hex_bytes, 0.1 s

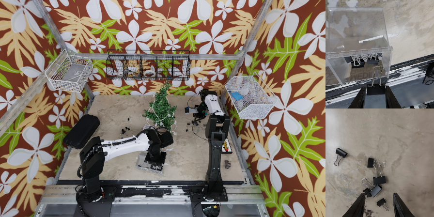R 244 834 594, -25 97 0, 0 0 100, 41. L -24 800 245, 12 97 -22, 96 -17 -23, 25. Camera 891, 0 77 64, 100 0 0

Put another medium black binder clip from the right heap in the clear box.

80080080080080080088E800800800800800800E01
